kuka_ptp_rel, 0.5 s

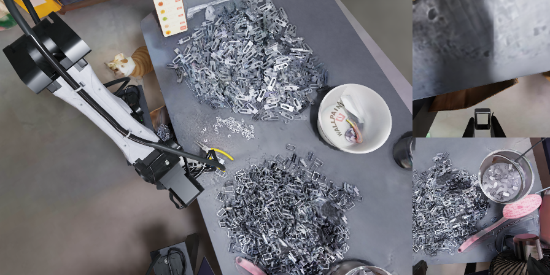R joints -13 79 99 -85 -6 -10, 279 -277 306, 44 1 -90, -1 -100 -2, 92. L joints -63 76 33 -47 0 -51, 77 76 16, 0 0 -100, -22 -98 0, 14. Camera 148 -6 750, 6 19 -98, 96 -30 0

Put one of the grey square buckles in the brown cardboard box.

L: PTP_REL {A1 -0.16, A2 0.23, A3 0.27, A4 -0.32, A5 0.00, A6 0.23}
L: GRIP(28.7)
